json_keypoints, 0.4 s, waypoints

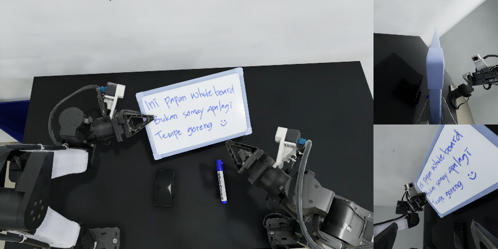R 192 -110 230, 75 57 -34, -4 -47 -88, 92. L 313 107 160, 20 -98 -1, -60 -13 79, 10. Camera 55 17 807, 34 -2 -94, -5 -100 0
{"right": {"points": [102.0, -177.5, 270.9, 194.6, -83.3, 279.7, 189.9, -135.9, 181.1]}, "left": {"points": [289.2, 224.7, 161.4, 303.6, 105.1, 172.0, 321.7, 109.0, 148.3]}}

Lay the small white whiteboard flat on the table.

{"right": {"points": [84.5, -108.6, 206.2, 194.2, -44.3, 243.0, 187.7, -67.9, 133.9]}, "left": {"points": [264.0, 256.7, 188.4, 305.3, 144.1, 199.0, 308.0, 145.0, 179.2]}}
